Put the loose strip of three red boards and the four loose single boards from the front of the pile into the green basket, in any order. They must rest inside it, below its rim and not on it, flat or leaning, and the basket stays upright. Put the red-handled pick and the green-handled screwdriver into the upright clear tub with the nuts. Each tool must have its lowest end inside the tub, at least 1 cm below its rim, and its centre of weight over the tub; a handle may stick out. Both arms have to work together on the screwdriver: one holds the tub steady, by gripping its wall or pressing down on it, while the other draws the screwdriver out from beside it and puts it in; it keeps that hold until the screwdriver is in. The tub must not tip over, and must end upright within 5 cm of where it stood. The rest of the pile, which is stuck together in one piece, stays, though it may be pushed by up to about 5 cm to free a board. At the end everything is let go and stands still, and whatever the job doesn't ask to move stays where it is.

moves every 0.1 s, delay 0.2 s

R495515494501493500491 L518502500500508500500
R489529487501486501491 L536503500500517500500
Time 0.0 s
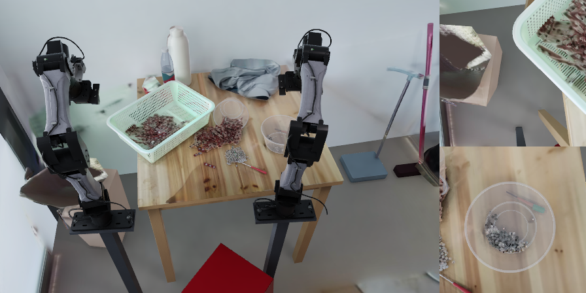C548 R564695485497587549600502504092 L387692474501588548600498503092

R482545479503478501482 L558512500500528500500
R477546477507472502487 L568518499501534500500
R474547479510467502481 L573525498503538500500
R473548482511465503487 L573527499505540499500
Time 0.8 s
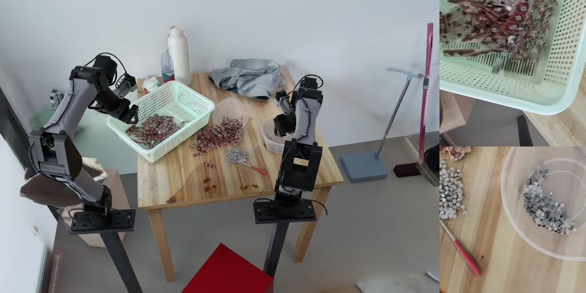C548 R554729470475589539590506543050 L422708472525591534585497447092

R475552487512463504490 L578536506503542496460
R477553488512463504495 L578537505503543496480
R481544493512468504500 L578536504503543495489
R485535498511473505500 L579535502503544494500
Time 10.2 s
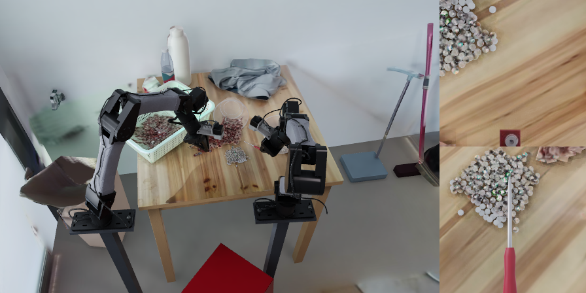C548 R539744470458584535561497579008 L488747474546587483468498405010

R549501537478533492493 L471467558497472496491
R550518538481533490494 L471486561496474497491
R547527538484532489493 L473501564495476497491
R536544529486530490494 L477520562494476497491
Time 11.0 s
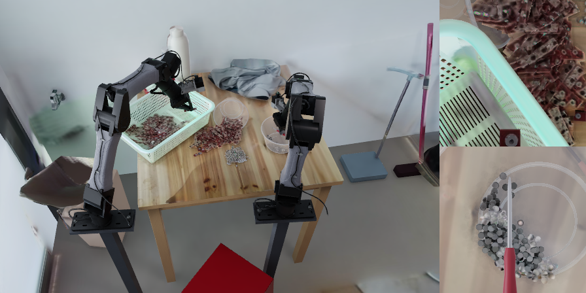C548 R561750490487598516593507535008 L471733512555583510521498402010

R506518504501507496493 L499569534504475495491
R504510502501505497515 L501557531506480495491
R503510500500504498515 L502544528507485495491
R502510497499503498513 L504522523507491496491
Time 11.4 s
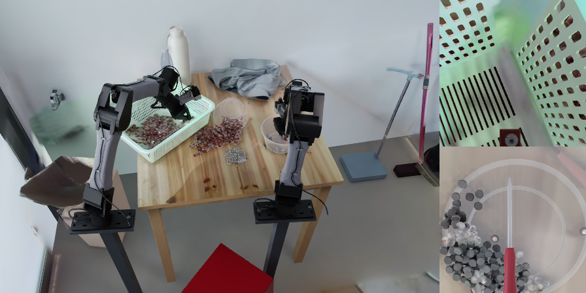C548 R563757492492598517596503526009 L468753519554582518541493409010

R502510496499503498500 L504508518507494497491
R501509496498502499500 L502503514506495498514
R501506498 L501504510504496498510
R500503500 L500505507503496499508
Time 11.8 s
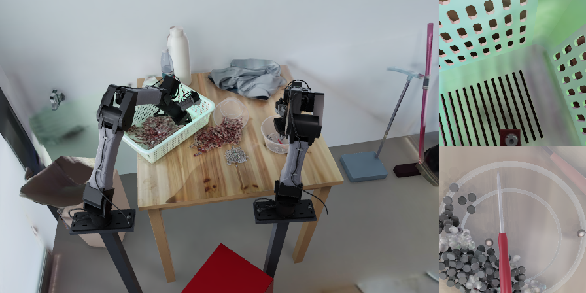C548 R564758492493598517597502524022 L469761523554580525548495412011

L499506505502497499500
L499506504
L500503504
L500502503
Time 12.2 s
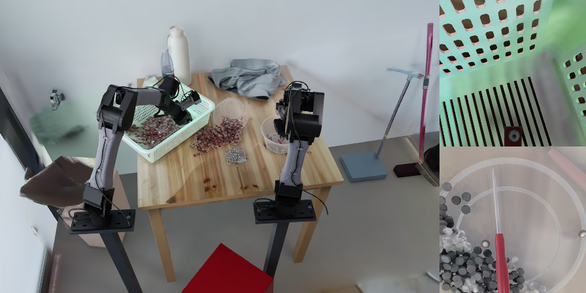C548 R564759492494598517597502523022 L469761524555579528550496413020

L499503501
L499504499
L499503498
L499502499
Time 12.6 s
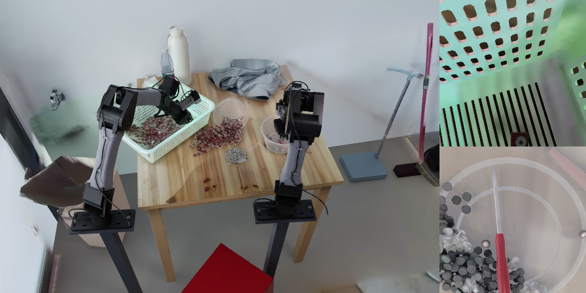C548 R564760492494598517597502523022 L469761525555578530551497414020

hold
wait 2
R500482500503496504500 L500481500501493500500
R500464500506491508500 L499464500502486500500
R511443507511484515500 L500438499504476499500
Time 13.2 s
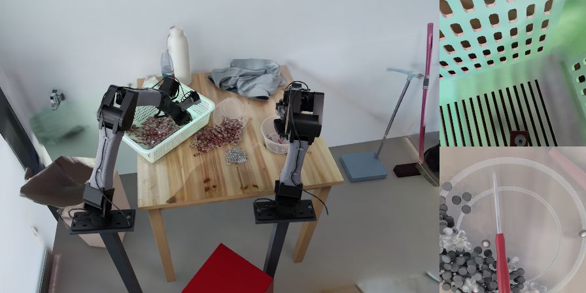C548 R564760492494598517597502523022 L469762525555578529551497414020

R521423515517479521500 L502409499508470498500
R538429524521475525509 L509394489512465497500
R544447524520470527509 L511397478512462497500
R546477524516467528505 L511423458510459498518
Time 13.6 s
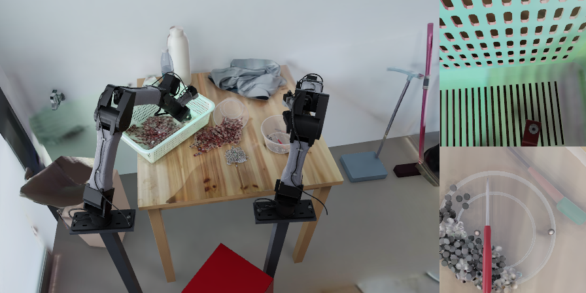C548 R569750494484596521595509530022 L467757526546580538566497425020

R545493524515467528500 L508449442507457498518
R524512520518467529500 L505473429505456499510
R506525515521468530500 L503479426507456499500
R480537506520471529500 L500485429510454498500
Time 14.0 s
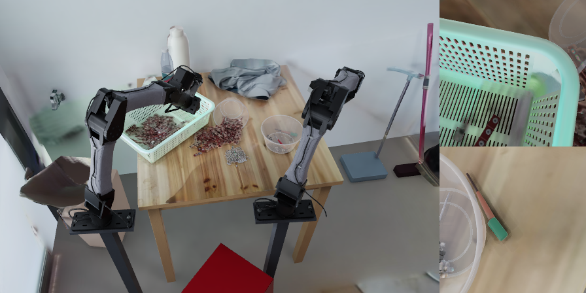C548 R591742506460587529583521552030 L475732516532573560587502451037

R469542504519476527500 L496490431512452498500
R464527500516485520500 L490506442513451498500
R462515497513492514500 L487524452513450499500
R471502499510496509500 L486545468513452501500
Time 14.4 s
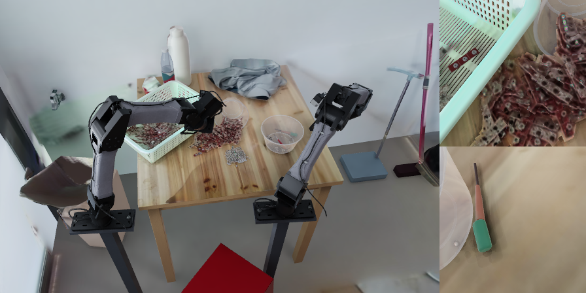C548 R592761509431569523556530577030 L483733489505571570599503490038

R485492506510499505500 L483555475513454502500
R497482512511501503500 L482545482513461502500
R500480509509502503500 L484530485513468501500
R499480507507502503500 L487504490511480501500
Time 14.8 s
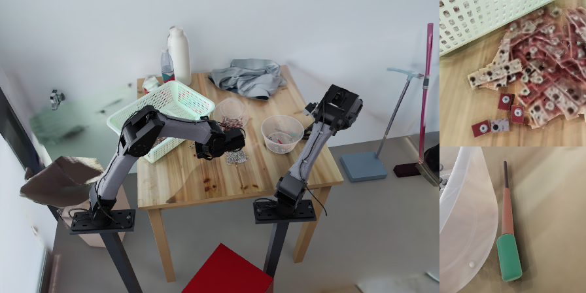C548 R583768507424563520548533581030 L484751479477568570596503529038

R499480506506502504500 L489487493509490502500
R499481505506501503500 L491479495506496504500
R499484503504501502500 L494479496505500506500
R499488501 L495479497504501507500
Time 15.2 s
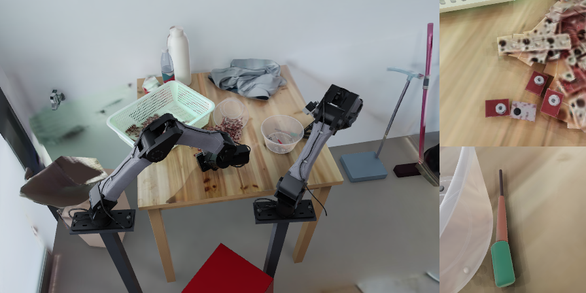C548 R583767509424561523549529582030 L481764477460564565584496555038

R499493499 L495480497503502507500
R499498498 L495483497502502507500
R500501498 L494488496501502507500
R500501499 L494491498500501505500
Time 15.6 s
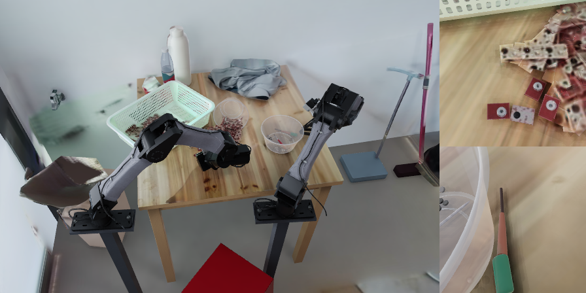C548 R582763510424559526549526583030 L481761477459562567583495556038

L496494499
R501502500 L498496499
R501502500 L500497500
R501502500 L501498500
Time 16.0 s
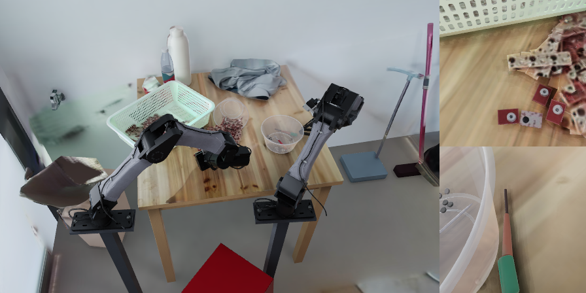C548 R582763509423559525548527583030 L480759476456559568584499554038

R501502500 L501498500
R501502500
R501502500
R501502499
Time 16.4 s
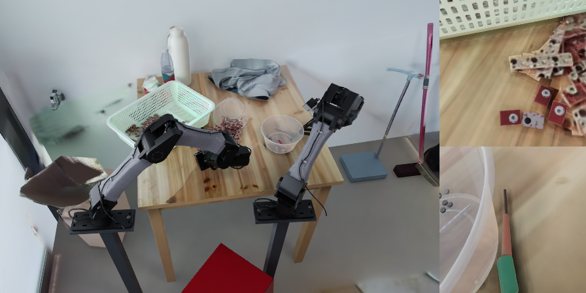C548 R582763510423559526548527583030 L480759476456559568584500554038

R500502499
R500503499 L499499500501508499500
R500503499 L497499500501515499500
R500502499 L496499501503526499500
R500502499 L503499504505534497500
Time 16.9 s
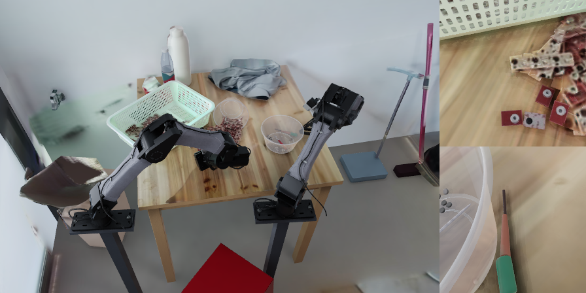C548 R582763510423559526549527583030 L478759475457559569585501553038

R500502499 L509500506506539495491
R500502499 L517499509507541494491
R500502499 L521497511508542493495
R500502499 L523496511508543492500
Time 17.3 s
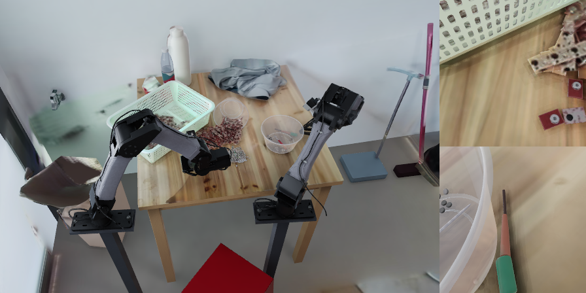C548 R582763510423559526549527583030 L471759473473559576595504530034

R500502499 L523494511507544491500
R500502499 L522490511507544491500
R500502499 L524485510508545490500
R500502499 L525482507508546489500
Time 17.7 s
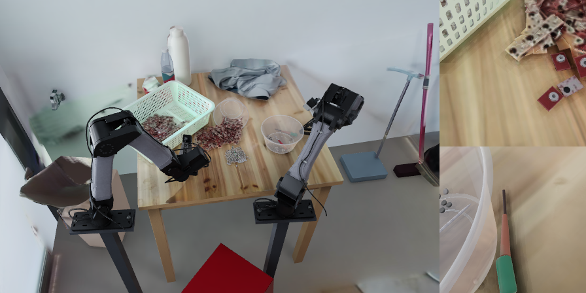C548 R582763510423559526549527583030 L467763472507559581599505488029

R500502499 L526480504509542489500
L526479502509538489500
L527478500509528489500
L524478500508520489500
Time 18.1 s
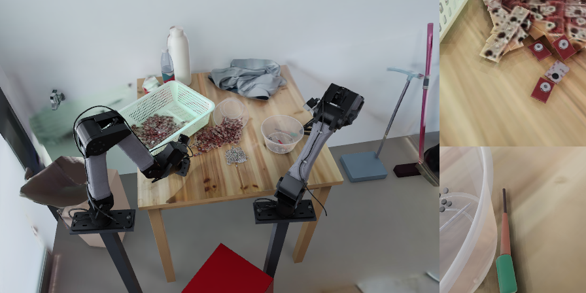C548 R582763510423559526548527583030 L466764473532560574591503459029

L521479499507513490500
L516481501506509490500
L512483502506507491500
L511483502505506491500
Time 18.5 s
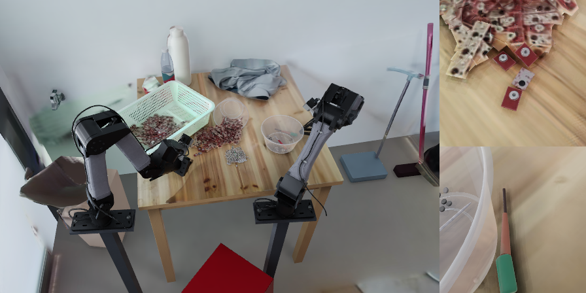C548 R582763510423559525548527583030 L470763473547557568582502442029

L510484503505504492500
L509484504505503492500
L508486504505501493500
L505489504504500495500
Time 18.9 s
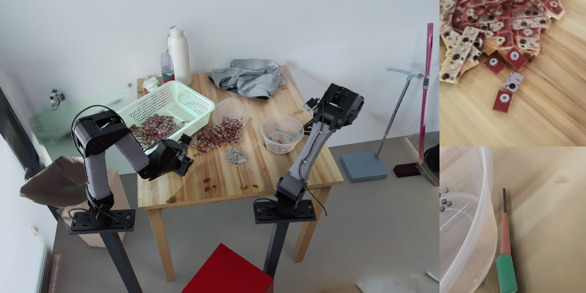C548 R582763510423559525548527583030 L471762472551555566579500438029

L504492503503500497500
L502496502
hold
hold
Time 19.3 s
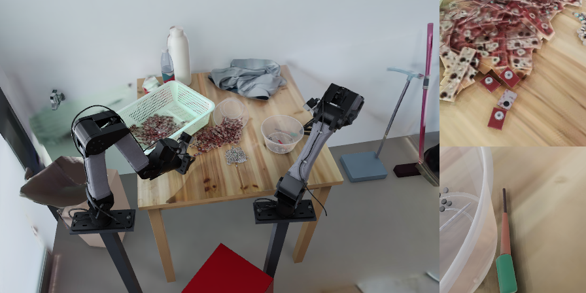C548 R582763510423559525548527583030 L472759473554551567578499438029

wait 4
L505506512
L511510524
L514515530
L516518529
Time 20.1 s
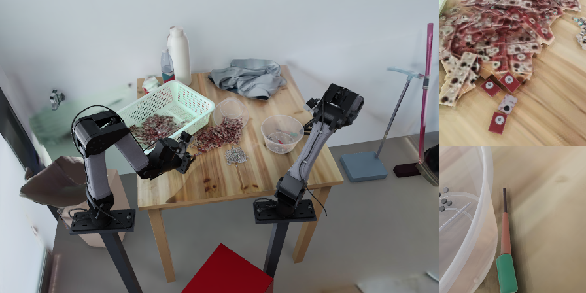C548 R582763509423559525548527583030 L472759474554550568578499438029

L513513517
L510507509
L509502505
L508501504
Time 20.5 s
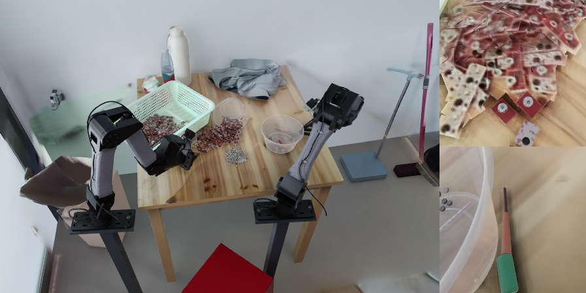C548 R582763509423559525548527583030 L475763481553551568579499439029

L507502504
L506503504
L505503503
L502503501
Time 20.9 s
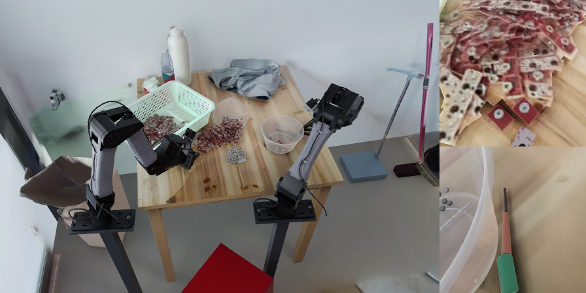C548 R582763509423559525548527583030 L476763482554550568579499438029

L500502500
hold
hold
L499506500
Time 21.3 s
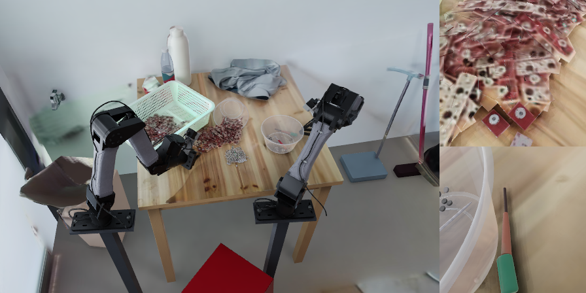C548 R582763509423559525548527583030 L477764482555550567578499438029

L499512500
L499511499499500500492
L499505499500500500492
L497506497498500501489
L497506497498500501493
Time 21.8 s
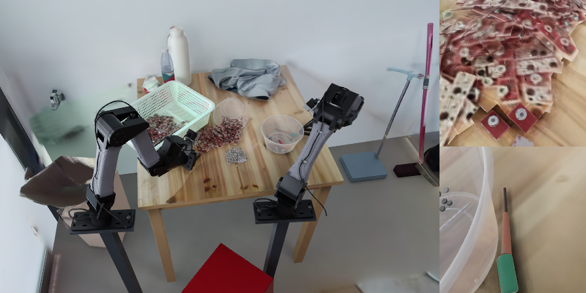C548 R582763509423559525548527583030 L477765483555549568578499438026

L497506497498500501491
L497506497498499501494
L497506497
L497506497
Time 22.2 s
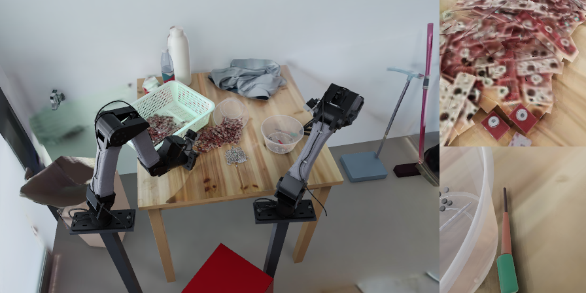C548 R582763509423559525548527583030 L477765483555548568578498438012

L498499495
L499491494
L496481481498500502490
L492472469498499501490
L493474471499499500491
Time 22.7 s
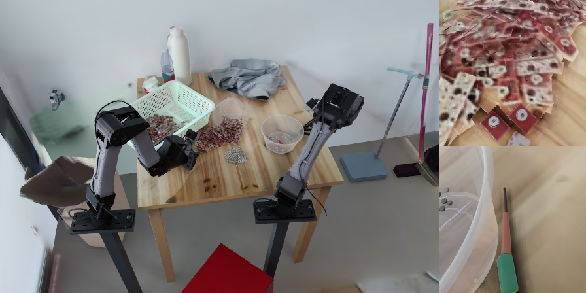C548 R582763509423559525548527583030 L477765483555549568578498437011

L494484483500498500491
L492497494499496502491
L491501496499496502491
L493499497499497501491
